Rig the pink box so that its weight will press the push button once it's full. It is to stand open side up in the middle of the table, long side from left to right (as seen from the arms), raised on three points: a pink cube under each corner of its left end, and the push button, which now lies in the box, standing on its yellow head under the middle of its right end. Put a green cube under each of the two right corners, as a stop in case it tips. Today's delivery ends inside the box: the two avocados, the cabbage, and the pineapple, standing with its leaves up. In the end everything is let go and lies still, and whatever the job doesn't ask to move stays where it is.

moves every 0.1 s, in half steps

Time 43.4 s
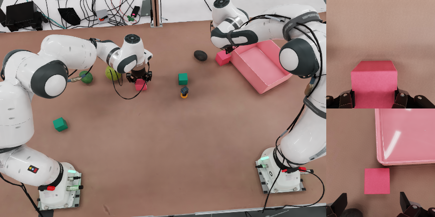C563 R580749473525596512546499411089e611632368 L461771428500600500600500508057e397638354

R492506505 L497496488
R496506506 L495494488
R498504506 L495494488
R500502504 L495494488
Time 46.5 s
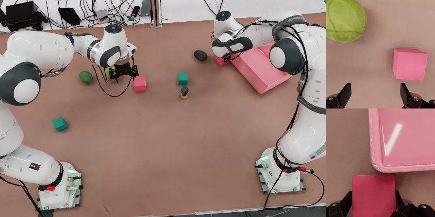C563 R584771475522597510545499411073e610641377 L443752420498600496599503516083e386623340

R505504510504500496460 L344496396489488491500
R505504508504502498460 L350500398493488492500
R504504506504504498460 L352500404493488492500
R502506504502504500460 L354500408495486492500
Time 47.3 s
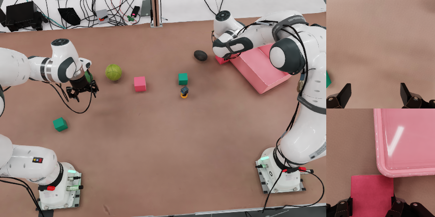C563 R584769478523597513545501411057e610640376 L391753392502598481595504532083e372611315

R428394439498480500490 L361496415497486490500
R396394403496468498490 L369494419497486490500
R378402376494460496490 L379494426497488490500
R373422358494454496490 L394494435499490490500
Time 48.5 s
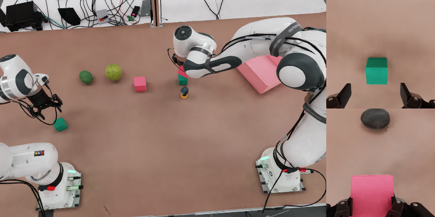C563 R522747435510597523585503448057e600627356 L354754371512596475589501547083e366610301

R386454378498452494490 L492492499504506500500
R383454380499452492490 L492492499504506500500
R379454386501452492490 L492492499504506500500
R375456390501452492490 L492492499504506500500
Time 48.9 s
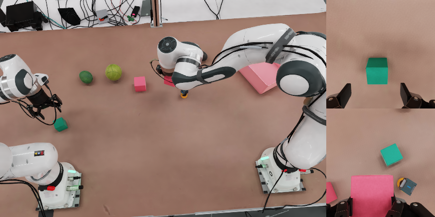C563 R502742418506597525594503467057e595627352 L353754371512596476589501545083e366610301

R369464391500452494490 L494494500
R365482393498452494490 L496496498
R361498393496452494490
R364534399497454492490e418560497
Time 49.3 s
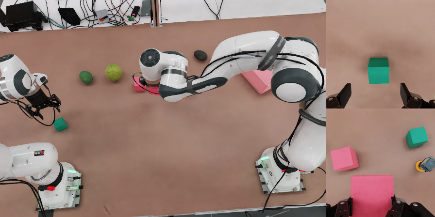C563 R482738401500596527599503488057e588630349 L353753371511597477590500544083e366610299

R366562403497456492490e408574500
R394602427499464492490
R421628449498470494490
R452628475498480494490
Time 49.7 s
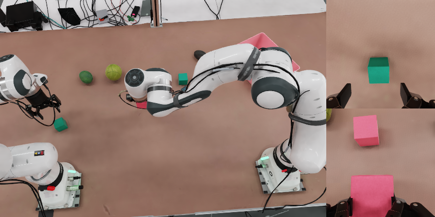C563 R468750389498596526600501502057e578639349 L353753371511597477590500544083e366610299

R472616494500486496490
R484584503500492498490
R488558501502494500490
R490534497
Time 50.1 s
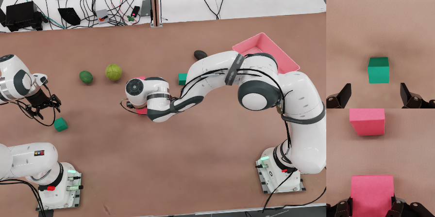C563 R465767389498597525600501507057e572649352 L353753371511597477590500544083e366610299

R492520493
R495506492
R495498492
R494494494
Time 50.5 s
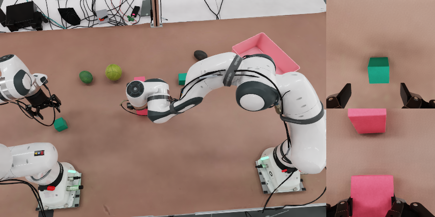C563 R465770389497597525600501508057e571650352 L353753371511597477590500544083e366610299

R494494494
R494496494
R496496494
R498496494
hold
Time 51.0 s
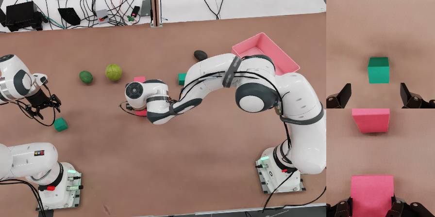C563 R464770388497596526600501508057e570651352 L353753371511597477590500544083e366610299

hold
R504498502
R504498502
R504498500
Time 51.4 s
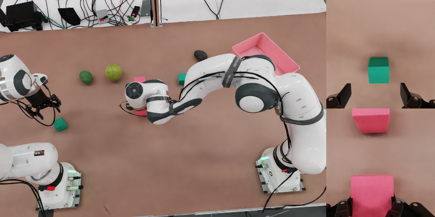C563 R464770389497596526600501508057e570651351 L353753371511597477590500544083e366610299

R502498498
R502498498
R502498498
R502498498
R502498498 L500502504
R502498498 L500500504
R502498498 L500500504
R502498498
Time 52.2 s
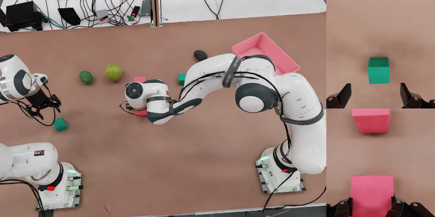C563 R464770389497596527600501508057e570651351 L353753371511597477590500544083e366610299

R502498498
R502498498
R502498498
R502498498
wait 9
R502500500498500498528 L506526496500498500500
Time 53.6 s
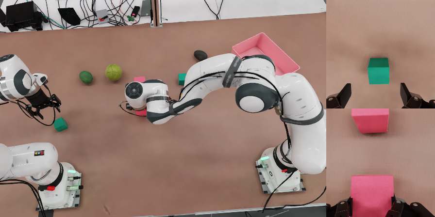C563 R464770389497596526600501508057e570650351 L353753371511597477590500544083e366610299

R502500500498500500528 L510554493500494500500
R500500500500500500528 L515584483
R500498502500498500522 L522604473498494500500
R500478502500498500508 L526598472496494498500
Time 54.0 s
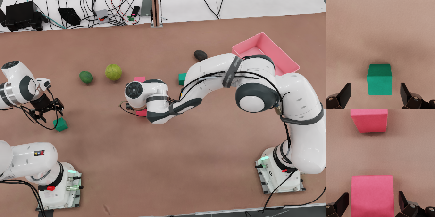C563 R464770388498597526600500507085e570650351 L352764370510597478590501544083e364610308

R500456502 L528584476496494498500
R514420507 L525560484498494496500
R529394510498496498500 L523540489500494496500
R578394527496492496500 L520520493500496496500
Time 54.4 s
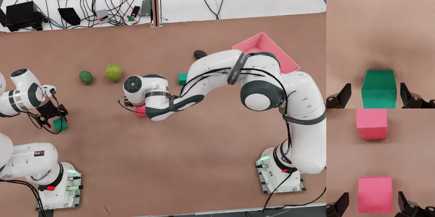C563 R464762389497597526600501507084e572647351 L354773367510597476589502545083e363612318

R626406540494488496500 L518506495
R667434553494486494465 L518498499502496496460
R689456556492484493465 L518496501504496496460
R693472555492484495465 L518496499504496496460
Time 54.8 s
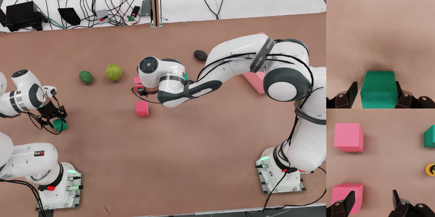C563 R485748399500598521599497513059e588632351 L354774367510596476589502545058e363612320

R689482550492482497481 L518496499502496496460
R685484548494484498500 L514496495502498496460
R681484548494484498500 L512496495502498496460
R679480548496484498500 L510496495502500498460
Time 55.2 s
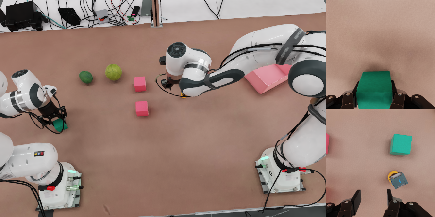C563 R513746408502599516598495520048e603622348 L355774368511597476589501546051e363612320

R675478549496484498500 L508496495
R673476551498484498500 L508470495
R671476553498484498500 L508442495
R671476555498484498500 L528400498
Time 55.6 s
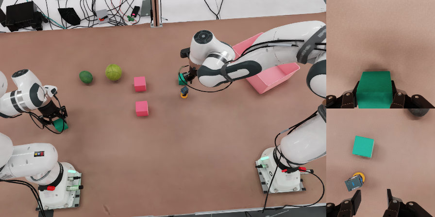C563 R539744417504599512596493528048e613616342 L356772367512596476589501546051e364612316

R671476559498484498500 L548364503502502500490
R670476561498484496500 L587360512502504500490
R670476563498484496500 L619368518504506502490
R668476561498484496500 L647402520504506504490
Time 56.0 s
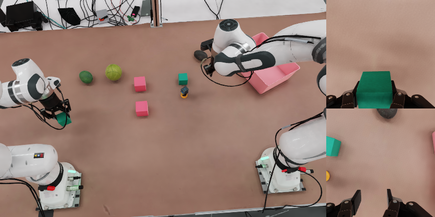C563 R565742427506599509593491535048e619613337 L370756369512596476591499542051e368610300

R668476561498484496500 L659432520502506504490
R661476556498486496500 L663460523498506504490
R653476554496486494500 L663474527496508504490
R635478549498488496500 L664482533496508504490
